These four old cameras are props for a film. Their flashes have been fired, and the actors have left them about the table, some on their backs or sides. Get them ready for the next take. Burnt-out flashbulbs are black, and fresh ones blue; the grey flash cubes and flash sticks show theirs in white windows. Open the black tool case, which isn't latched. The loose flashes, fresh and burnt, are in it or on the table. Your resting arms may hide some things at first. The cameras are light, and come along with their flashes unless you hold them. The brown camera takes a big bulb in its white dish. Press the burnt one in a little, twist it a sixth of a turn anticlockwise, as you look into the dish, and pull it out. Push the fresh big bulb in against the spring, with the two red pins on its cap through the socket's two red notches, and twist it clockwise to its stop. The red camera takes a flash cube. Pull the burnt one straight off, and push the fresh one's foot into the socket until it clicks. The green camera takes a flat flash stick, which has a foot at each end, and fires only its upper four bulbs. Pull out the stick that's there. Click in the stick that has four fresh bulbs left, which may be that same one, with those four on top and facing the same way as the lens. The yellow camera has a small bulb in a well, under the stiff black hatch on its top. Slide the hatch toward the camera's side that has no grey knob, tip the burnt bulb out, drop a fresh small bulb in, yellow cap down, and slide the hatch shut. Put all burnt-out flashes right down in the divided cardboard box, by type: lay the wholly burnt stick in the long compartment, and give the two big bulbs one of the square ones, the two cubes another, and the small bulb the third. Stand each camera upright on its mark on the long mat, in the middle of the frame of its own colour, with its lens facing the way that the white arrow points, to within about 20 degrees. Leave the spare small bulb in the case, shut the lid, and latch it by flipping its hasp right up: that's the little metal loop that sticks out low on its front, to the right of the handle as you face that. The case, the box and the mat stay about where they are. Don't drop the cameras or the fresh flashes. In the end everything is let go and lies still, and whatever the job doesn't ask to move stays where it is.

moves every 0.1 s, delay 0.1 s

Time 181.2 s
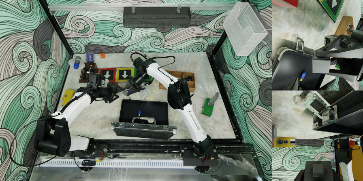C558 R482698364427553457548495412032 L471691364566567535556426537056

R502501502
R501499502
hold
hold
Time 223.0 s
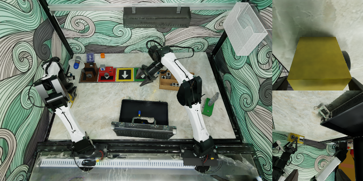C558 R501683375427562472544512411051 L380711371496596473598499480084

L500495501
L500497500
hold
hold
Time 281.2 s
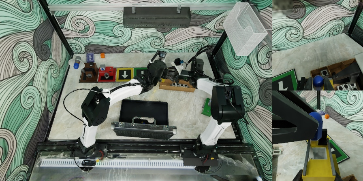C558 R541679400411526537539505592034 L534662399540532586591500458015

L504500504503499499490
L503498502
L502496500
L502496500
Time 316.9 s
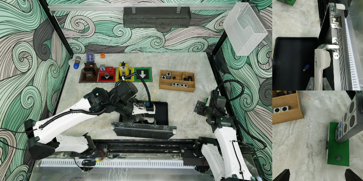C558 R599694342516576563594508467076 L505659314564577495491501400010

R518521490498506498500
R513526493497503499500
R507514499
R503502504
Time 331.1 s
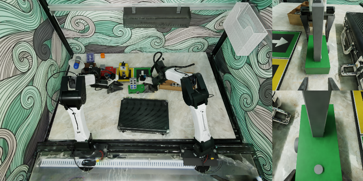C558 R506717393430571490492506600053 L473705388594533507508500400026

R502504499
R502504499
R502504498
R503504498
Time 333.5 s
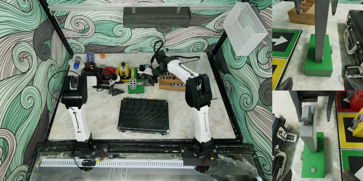C558 R502694395427568492494506600070 L475709389594532508509500400071

R463483496 L513509503
R475497500 L513508503
R481504504 L513507503
R486506506501501500500 L514507503
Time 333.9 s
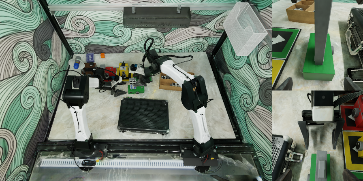C558 R491690391426566490492506599070 L478712389594532508509499400071

R489507504 L515507503
R491505503 L516506502501500501500
R493499504 L516505502
R495497505503500500500 L514503502
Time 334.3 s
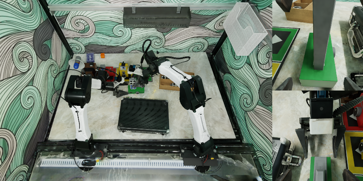C558 R488692391426566489493508599070 L482714389594533508509499400071

R496498505503500500500 L511503502
R496498505503500500500 L509503502
R496498505503500500500 L508503501501500500500
R496498504503500500500 L507502501
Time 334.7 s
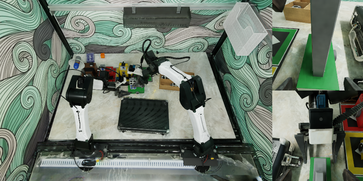C558 R488692391426566489493508599070 L484715389594533508509499400071

R497498503 L506501501
R498498502 L505501501
R499498502 L504501501
L504500500
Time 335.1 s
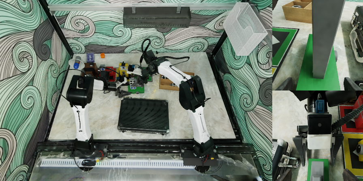C558 R487692392426566491493506600070 L485715389594533509510498400071

L502500500
hold
hold
hold
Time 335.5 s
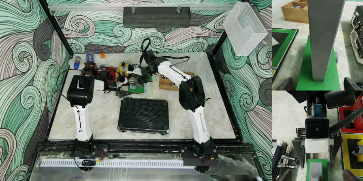C558 R487692392426566491493505600070 L486715389594533509509500400071

R501501499500500499460 L500500500500500500465
R501500499500500500460 L500500500500500500465
R501500499500500500460 L500500500500500500481
R500500499500500500469 L500500500500500500483
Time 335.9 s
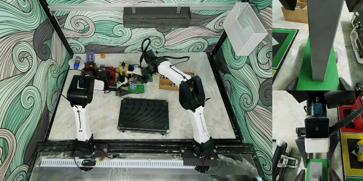C558 R487692392426567491493505600026 L486715389594533509509500400054

R501500499500500500479 L500500500500500500483
R501500501501500500487 L500500499500501500483
R501500501500500500487
R501500501500500500487
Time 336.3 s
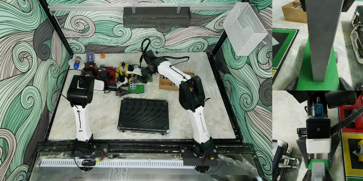C558 R487692392426567491493506600014 L486715389594533509509500400054

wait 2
L499506498497500502490
L497512497496498504490
L494526493492496508490
L490540490488494512490
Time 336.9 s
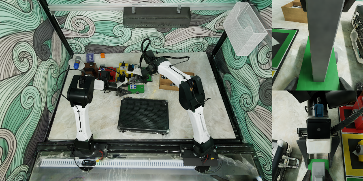C558 R487692392426567491493506600014 L486715389594533508509500400054

L486553484483492516490
L482566479479491520490
R498492501502499502490 L480571476477490522490
R496483503504499505490 L478576473475490524490
R494472504506498508490 L478576474476490524490
R491462505508497510490 L478575474476490524490
R490453505510496513490 L478576474476490524490
R489445506512496515490 L478576474476490524490
R487437506514495517490 L478576474476490524490
R486428507516494519490 L478576474476490524490
R485422507517494521490 L478576474476490524490
R485416507518493523490 L478576474476490524490
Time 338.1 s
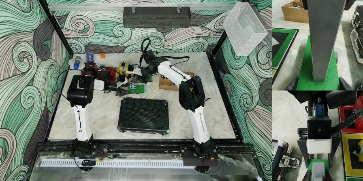C558 R487691392426566491493506600014 L486715389594533508509500400054

R484419506518494522490 L478576474476490524490
R484421506519494521490 L478576474476490524490
R484425506519494520490 L485556482482492517490
R490440502514495515490 L491537489488495511490
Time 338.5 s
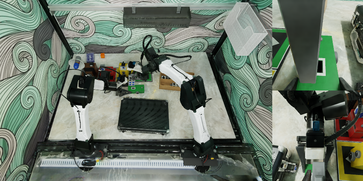C558 R485683394420560493491498600014 L486715389594533508509500400054

R494458497508497510490 L495521494493497506490
R495463497506497509490 L499505498498499501490
R495464497506497508490 L500502499499500500490
R494468496506497507490 L500499500500500500490
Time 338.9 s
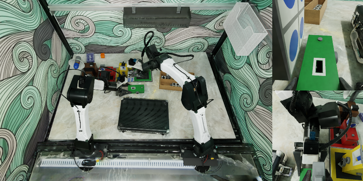C558 R485677395418556496490493599014 L486715389594533508509499400054

R494475496504497506490
R494486496502498504490
R499505497
R503521501495502495490
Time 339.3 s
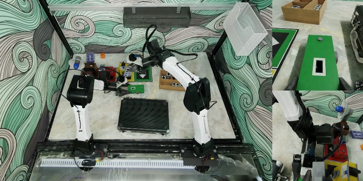C558 R482663394412547496486482597014 L486715389594533508509500400054

R505526503494503493490
R505525503494503493490
R505524504495503494490
R504522504496503495490
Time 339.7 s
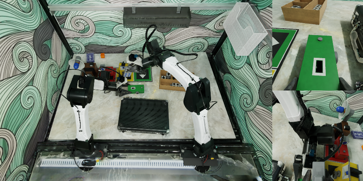C558 R482664393412548496486483598014 L486715389594533508509500400054

R503519503496502496490
R502514502497501497490
R501509501
R501504499
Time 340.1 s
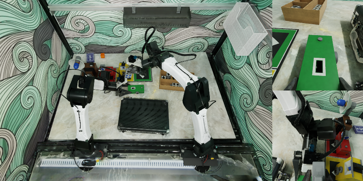C558 R483669394414551497488486598014 L486715389594533508509500400054

R501499498
R500498497
R500498497
R500498497
R500498498
R500498498
R500498498
R500497499
R500497499
R500497499
R499497499
R499497499
R499497499
R506494498 L500500500500500500523
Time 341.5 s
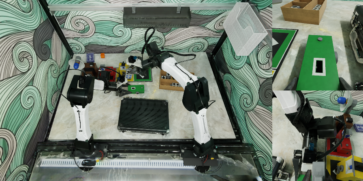C558 R483670394415552496488487598014 L486715389594533508509499400054

R513491498499500501490 L500500500500500500523
R516487500499501501490 L499500500500500500517
R516483502500503502490 L497498502
R514482505499508502490 L495497502
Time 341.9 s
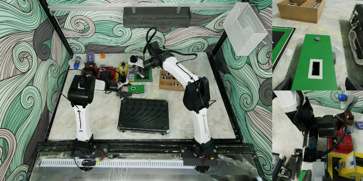C558 R486670395415553495488491599014 L487716388593535507508497400075

R512481507498512502490 L494496501502500498500
R513482507495519502490 L492496500
R513483509494524502490 L492495498
R514482513494529503490 L491493495502503498500
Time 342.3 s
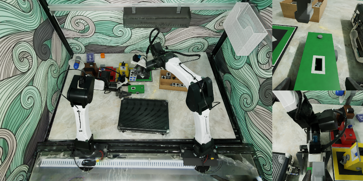C558 R490672393415553497498503600014 L485716389593535508510496401075

R514478517496531505490 L490491494502503498500
R513475517497532508490 L489488494502504497500
R512472517497533511490 L488484496503504497500
R511469516498533513490 L488478493501504496500
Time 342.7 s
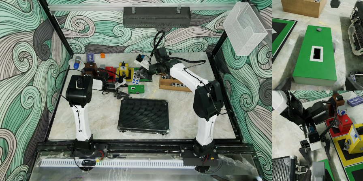C558 R496674391416553509522519596014 L482718387593537507511492401075

R510466516498533516490 L489474489498503496500
R508466514499532518490 L484462492493500495500
R507466512499531520490 L478452498489496495500
R507468512499530521490 L476449504479491495500
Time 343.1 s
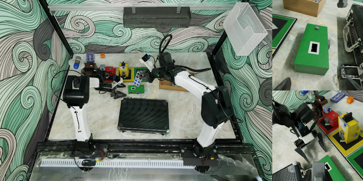C558 R501674389417549526545534582014 L476714386592539506512485402075

R508469512499530523490 L476452503469487495500
R508470513499529524490 L481458498460484494500
R509471513499529525490 L483463494455482494500
R508470514499528527490 L484462492453481493500
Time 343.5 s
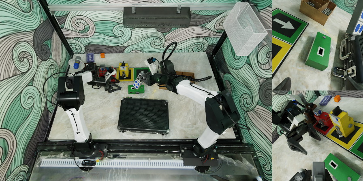C558 R504677387418542539557552563014 L468703390591540509526459413075

R509469513499528528490 L483460493453481494500
R508467513500527529490 L485458493453481493500
R508464513501526531490 L487458491453481493500
R507460513502525533490 L491459488452481493500
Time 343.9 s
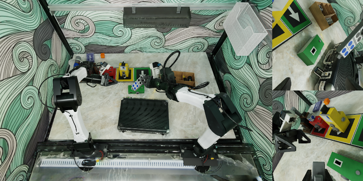C558 R506682385421536549559568544014 L462695389591541509538428442075

R506458513502524534490 L494459487452481492500
R505455512503522535490 L498460488452482492500
R504455511503521536490 L501460489452482492500
R504456509502520537490 L505462491451483493500
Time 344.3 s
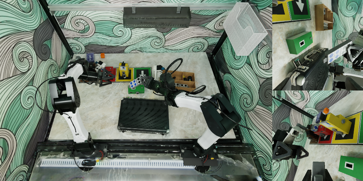C558 R505681384424524561548584527014 L459687386591541508541410489075

R505459508501518537490 L508463492451483493500
R505461506501516537490 L511464494451483494500
R506461504502515536490 L512466494451483495500
R507462502503513534490 L516467496452483496500
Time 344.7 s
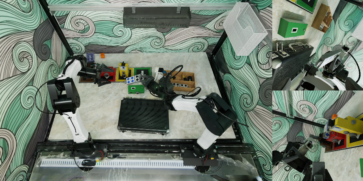C558 R502677384428507569523596515014 L459678385591541505534417545075

R508463501503512531490 L517467498453482496500
R509466501504511527490 L521469498455482496500
R509470500504510523490 L524469498457483495500
R510475501505508517490 L530469495462486494500
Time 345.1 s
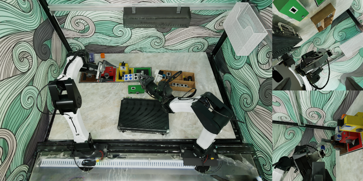C558 R499674383432495573503600509014 L464670384591541502521447582075

R511478502505508513490 L534469495467488492500
R512479503506508510490 L532473492474491492500
R512481502506508509490 L530476489478494491500
R511481502507507508490 L519483492486497492500
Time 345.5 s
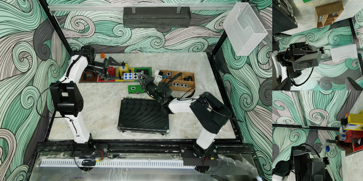C558 R499673383433492574497600508014 L474664381592539500510476597075

R511482502507507508490 L512488495492499494500
R509482502506506507490 L506490497497500495500
R507484501506505506490 L505491497499501495500
R505485500505503505490 L505491496501501495500
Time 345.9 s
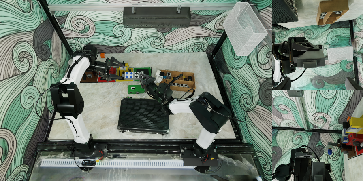C558 R501671383437488577494599510014 L476662381593537499506486599075

R503489499504501503490 L505491496502501495500
R501493500 L504492496502501496500
R500497500 L503493497502501497500
L502495498
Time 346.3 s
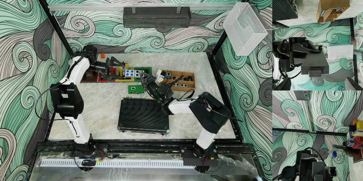C558 R502668383439483577490599514014 L477661380594534499506486599075

L501498499
hold
hold
hold
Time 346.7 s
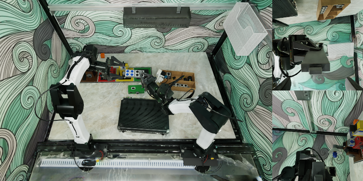C558 R502668383439483577490598514014 L478660380594533499506486599075

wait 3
L502501501501500500492
L505502503501500500492
L508504503
L510504502
L510505501
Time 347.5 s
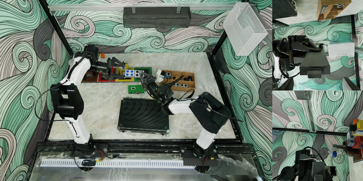C558 R501668383439483577491599514014 L480661379595532498507485599068

L510504502500499499500
L510504503
L510504504
L511504504
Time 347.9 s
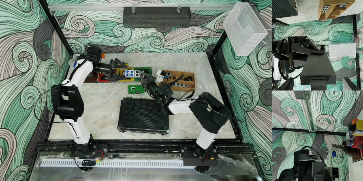C558 R501668383438484577491599514014 L483662378595532498507486599068

L511503504
L510503504500499501500
L509503504
L507504505
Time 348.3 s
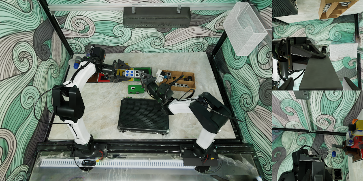C558 R501668383438484577491599514014 L487663378595530497508487599068

L505505504
L503505504
L502504504
L501503505
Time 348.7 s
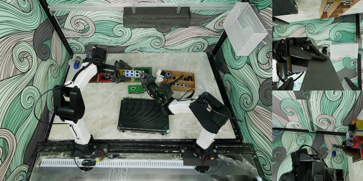C558 R501668383438484577491599514014 L489664377595530496508488599068

L500503505
L499503505
L499503505
L499504504
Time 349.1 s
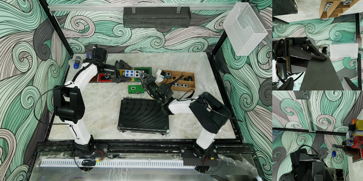C558 R501668383438484577491599514014 L489664378595530497507487599068

L499503504
L499502503
hold
hold
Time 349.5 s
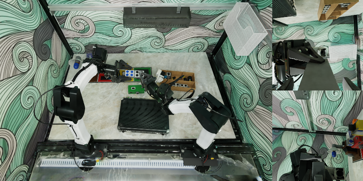C558 R501668383438484577491599514014 L489665378595532498506487599068

hold
hold
L500500500499501499460
L500500500499501499460
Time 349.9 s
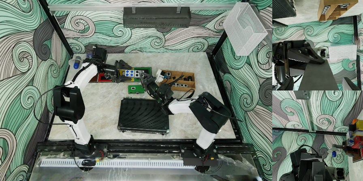C558 R501668383438483577491599514014 L489665378595532498506487599058

L500499500499501499480
L500499500499500499483
L500500500499500499483
L500500500499501499483
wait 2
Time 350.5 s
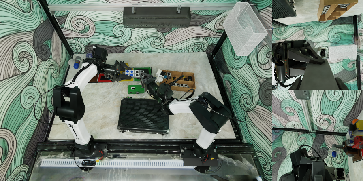C558 R501668383439483577491599514014 L489665378595532498506486599045

hold
hold
hold
hold
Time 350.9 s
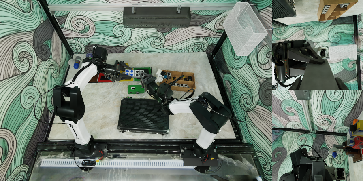C558 R501668383439483577491599514014 L489664379595532498507486599045

hold
hold
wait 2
R500500499500500501540
R500500499500500501540
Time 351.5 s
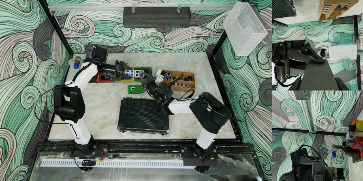C558 R501668383439483577491599514019 L489665379595532498507487599045

R500500499500500501540
R501502500499500500525
R501504500499500500518 L500500502
R501504500499500499507 L500500502
